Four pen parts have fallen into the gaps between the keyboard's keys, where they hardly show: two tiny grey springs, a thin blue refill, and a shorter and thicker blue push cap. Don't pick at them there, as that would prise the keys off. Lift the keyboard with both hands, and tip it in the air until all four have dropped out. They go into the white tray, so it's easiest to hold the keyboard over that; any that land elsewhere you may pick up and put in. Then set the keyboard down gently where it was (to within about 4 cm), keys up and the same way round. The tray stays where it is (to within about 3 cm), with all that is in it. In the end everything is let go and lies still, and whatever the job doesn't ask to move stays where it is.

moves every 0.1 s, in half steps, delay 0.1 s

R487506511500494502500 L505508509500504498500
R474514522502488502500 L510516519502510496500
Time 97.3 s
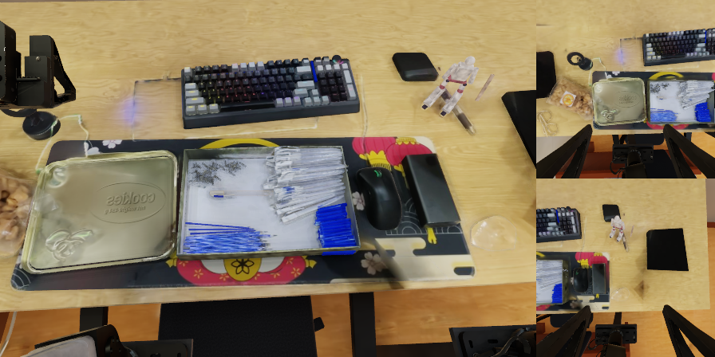C563 R611573315498588547600499505095 L439574308499591542600499504095

R456526540504478504500 L519530534505518494500
R443534553505472509500 L525536551507524493500
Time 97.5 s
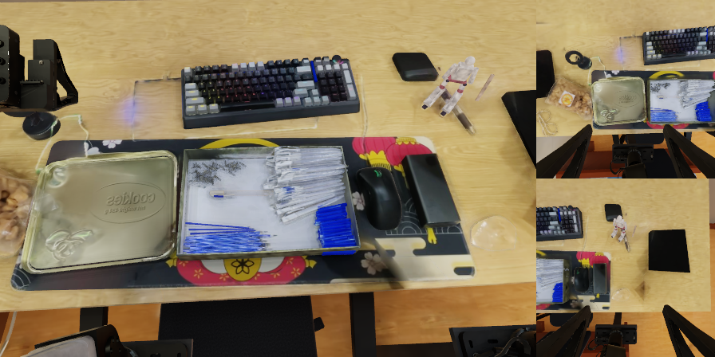C563 R609574316497588547600499508095 L439576309500591541600499503095

R449528553507474509500 L527530551509524493500
R446528557509472509500 L529528557511526491500
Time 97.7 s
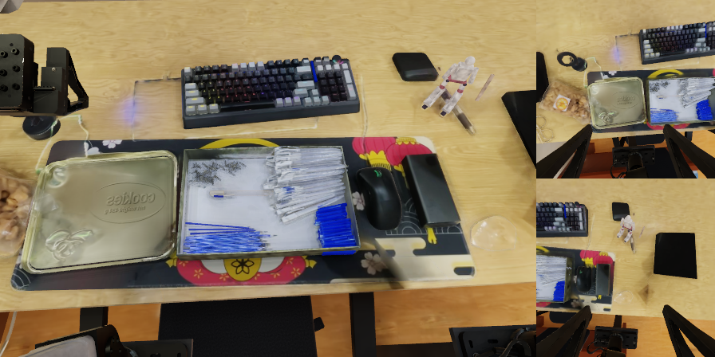C563 R605578319492589545599501515095 L440579311503591541600497499095

R442528561511468509500 L530530559513528491500
R444526555509470509500 L529526553513526491500
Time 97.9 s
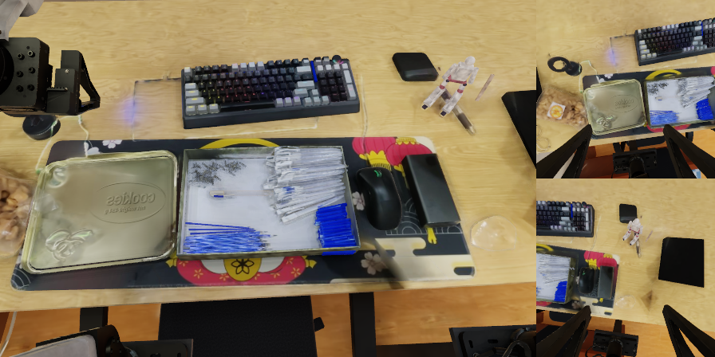C563 R601580322488588546598502521095 L441582314507591541600496494095

R440530558509468509500 L533532555511528491500
R438532560511468509500 L533532557513530491500
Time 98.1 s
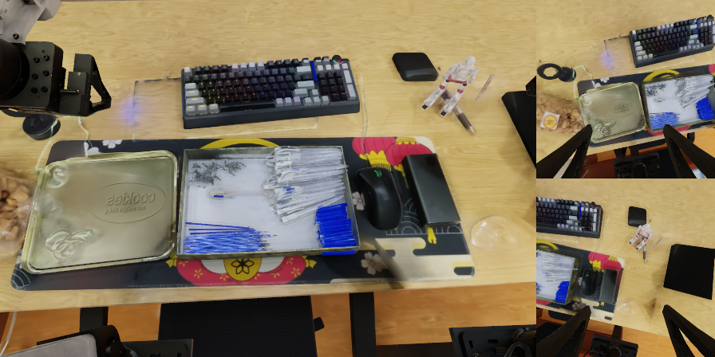C563 R597583326483588545596504528095 L443586317511591541599494488095

R440530554511470509500 L531530553513528491500
R440534556511468509500 L533534555513528489500
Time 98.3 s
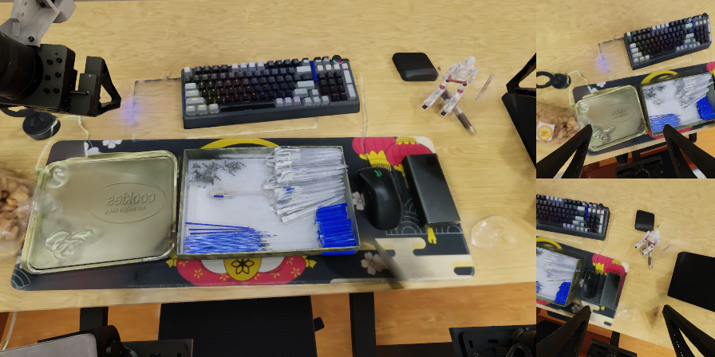C563 R593586329479587544594505535095 L444589320514590541598492483095

R438536558511468511500 L535534556513530489500
R440534554511468511500 L533532553513528489500
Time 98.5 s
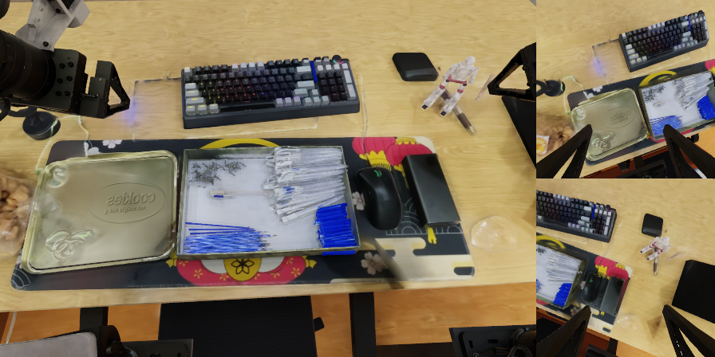C563 R590590333474586544591506541095 L446592323518589541597491477095

R438540554509468511500 L535536554511528489500
R436540554511466511500 L535538554513528489500
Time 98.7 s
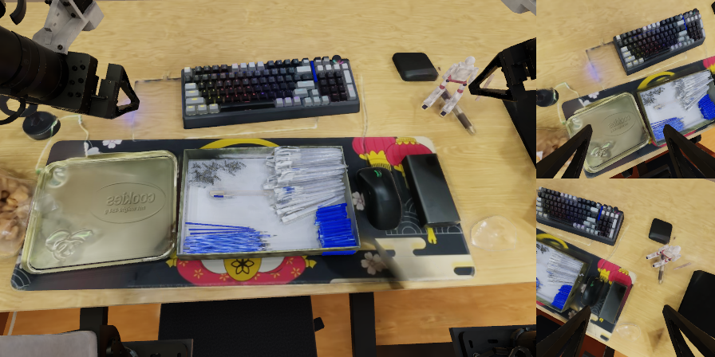C563 R586593336470585542588508547095 L447596327522588541595489472095

R439538552511468511500 L535536552513528489500
R437544552509468511500 L535540552511528489500
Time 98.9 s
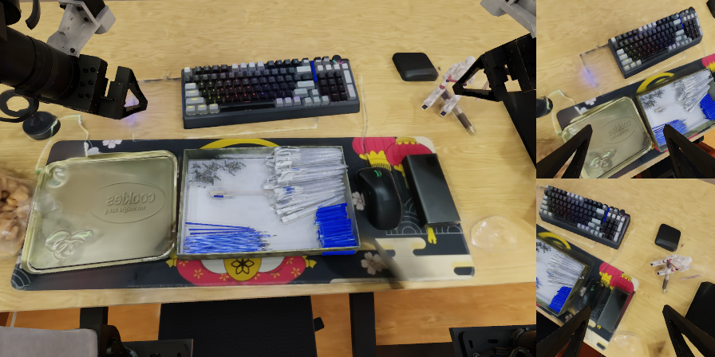C563 R582597340465584541584509554095 L449600330526588541593488467095

R435546552509468511500 L535540554513530489500
R437544552509468511500 L535540552511528489500
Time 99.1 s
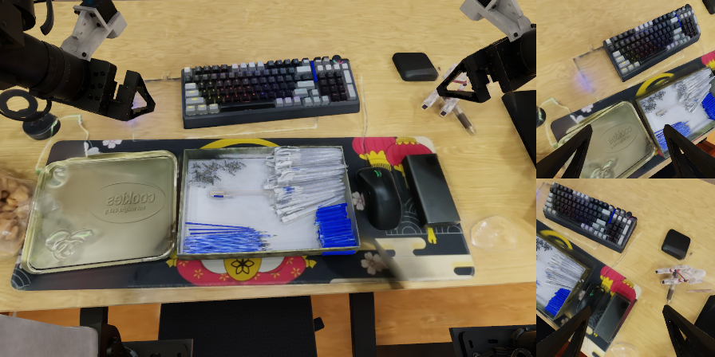C563 R578601343461584539580510559095 L450604333530587540591486462095

R435544552511466511500 L538544548511530489500
R434542554513466511500 L538544548511530489500
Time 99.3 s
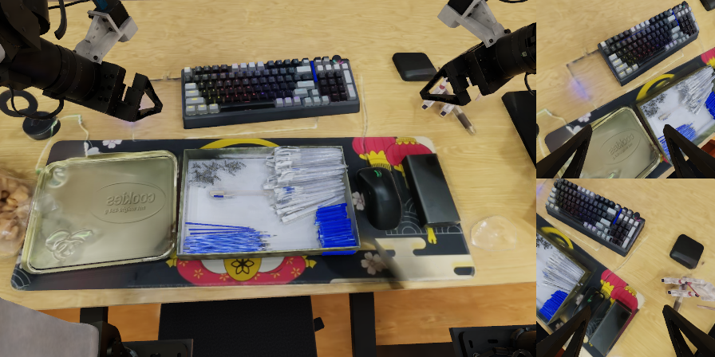C563 R574607346457583536576511565095 L452608336533586539589485456095

R434536556515466513500 L538544548511528487500
R434534558515466513500 L536546548511528487500
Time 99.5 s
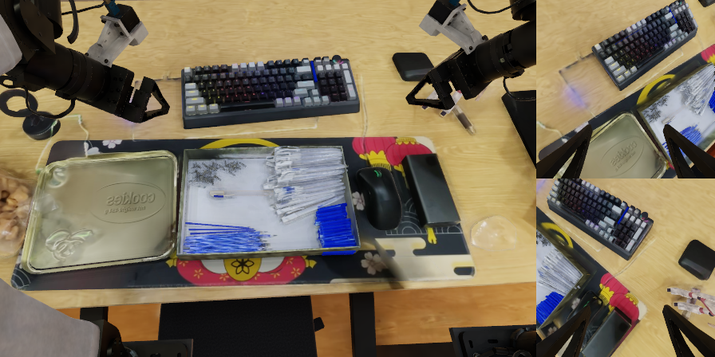C563 R570613349454583532571512570095 L453612339537585537586484451095

R434532560515466513500 L536546548511528487500
R436532556515468513500 L536540546513528487500
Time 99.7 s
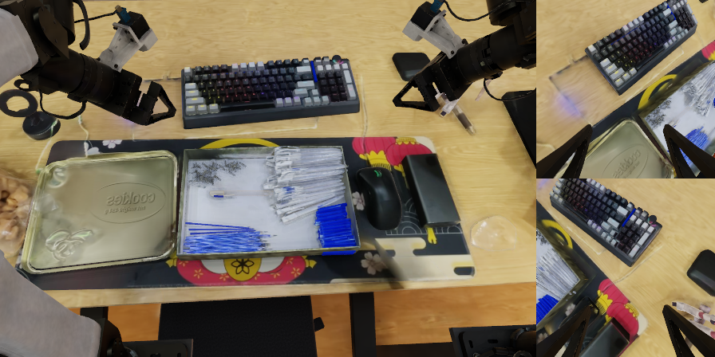C563 R567617353450581530565513575095 L455617342540584535583483447095

R448518541513474513500 L530522539513522489500
R456514534511478511500 L529510537515520489500
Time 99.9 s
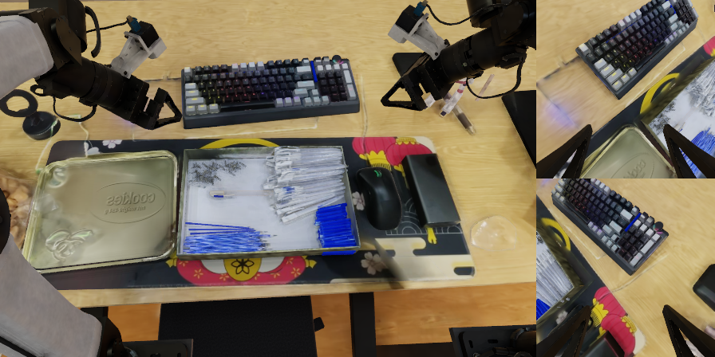C563 R563621356447580528560512579095 L456623344544584533580481443095

R461508532511480511500 L527502537515518489500
R461510532511480511500 L525504537513518489500
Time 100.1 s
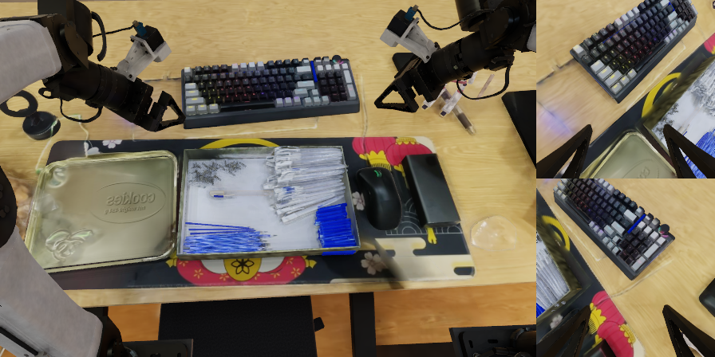C563 R561624358445579527557512582095 L457625346546583533578481440095

R463514527507482511500 L523506532511516491500
R466512521505484509500 L524506526509514491500
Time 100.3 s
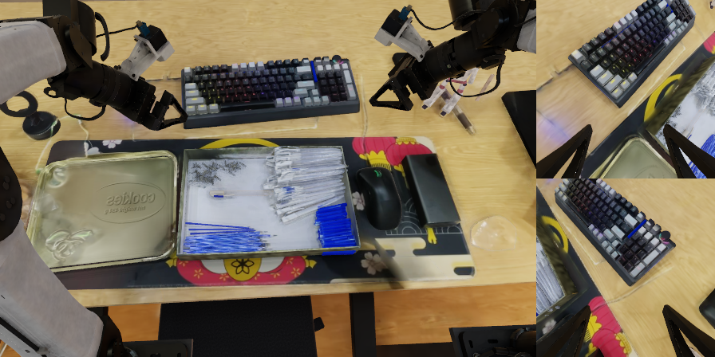C563 R559625360443578526554512584095 L458626348547582533576481437095

R470506519505486509500 L522500524509514491500
R472502515505488509500 L522498522509512491500
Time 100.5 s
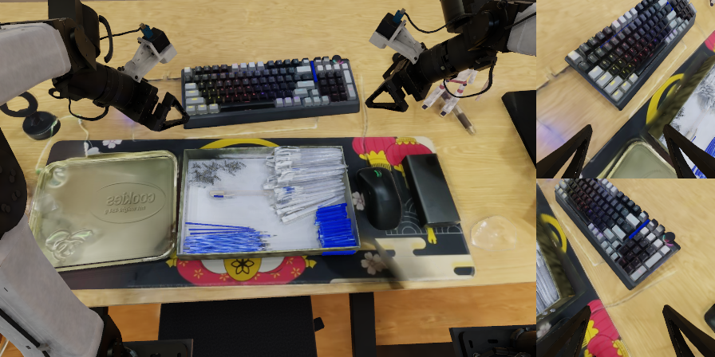C563 R558627361442578524551512585095 L458628348548581532574481436095

R474500516505488509500 L520498522509512493500
R474502516505488509500 L520498520507512493500
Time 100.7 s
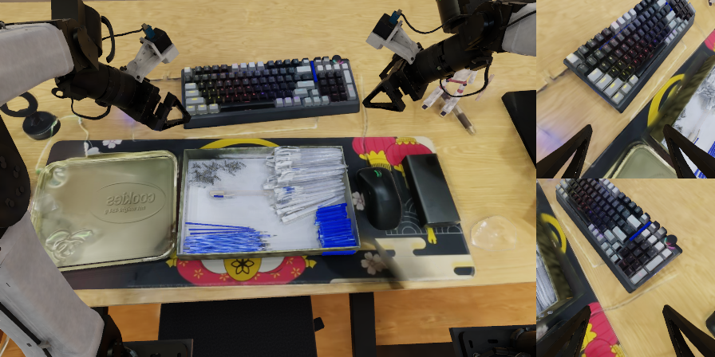C563 R557628362441577524550511586095 L459629349549581532573481435095

R474504516503488508500 L520500520507512491500
R477502512503490506500 L518496518507510491500
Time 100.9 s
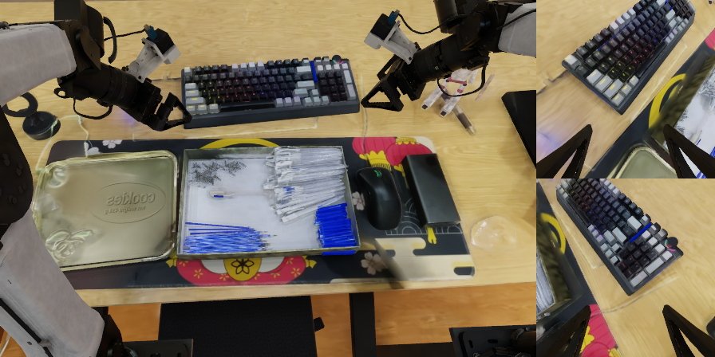C563 R556629363440577524548511587095 L459630350550581532572482433095

R481498506503492506500 L517494512505508492500
R484496502501492506500 L515490512505506492500
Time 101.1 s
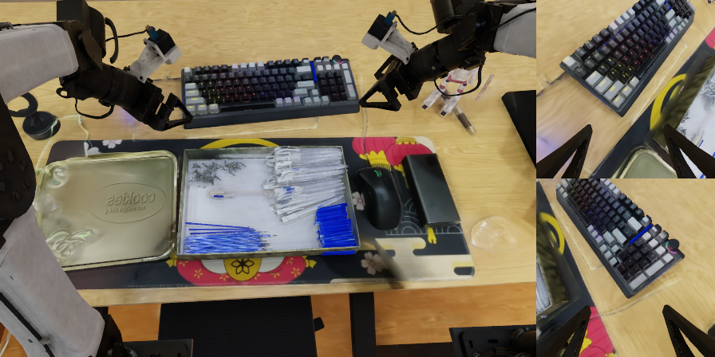C563 R555630364440577523547511587095 L459630351550580531572481433095

R485494505501494506500 L515490512505506492500
R485494505501494506500 L515490512505506492500
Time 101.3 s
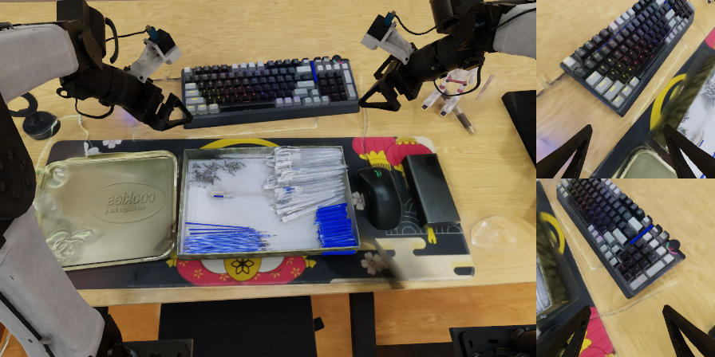C563 R555630364440576523547511588095 L459630351550580531571481433095

R486496503501494506500 L515490512505506492500
R486496503501494506500 L515490510505506492500
R486496503501494506500 L515490510505506492500
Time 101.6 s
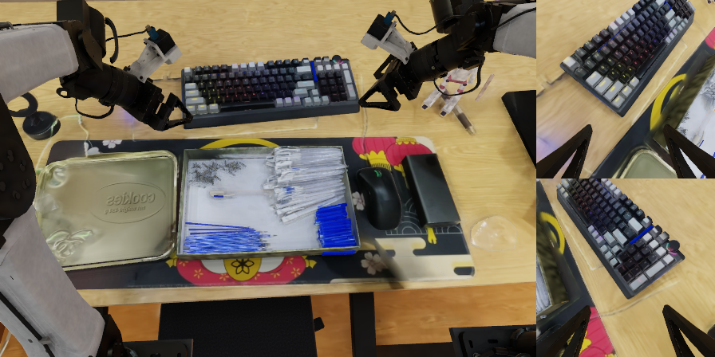C563 R555629364440576523547510588095 L459630351551580531571481432095

R486496503501494506500 L513492507505504494500
R486496503501494506500 L511494507503504494500
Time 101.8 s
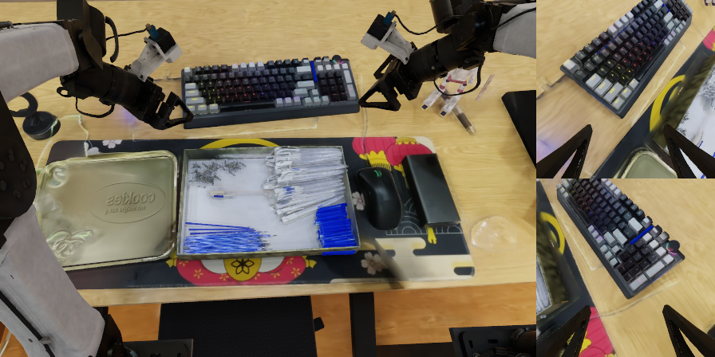C563 R555629364440576523547510588095 L460630351551580532571481432095

R488496503501496506500 L509494507503504494500
R492496503 L510494505503504494500
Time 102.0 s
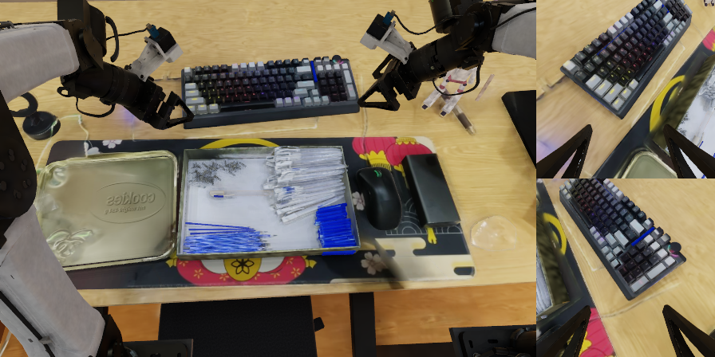C563 R554629364438575522546511588095 L460630351552580532571481432095

R496498502 L510496505503504494500
L510496505502504496500
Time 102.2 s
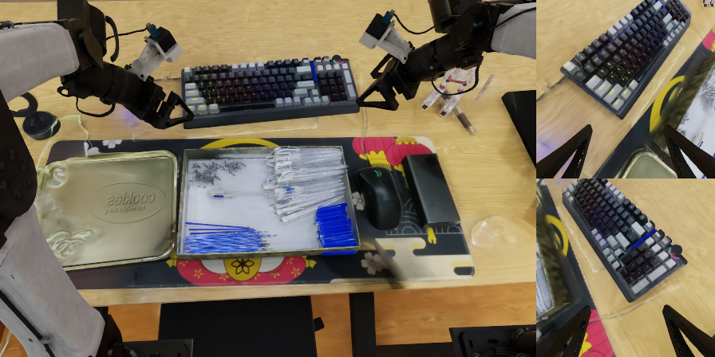C563 R554629364437575522545511589095 L460630351552579532571481432095

L508496505
L508496505
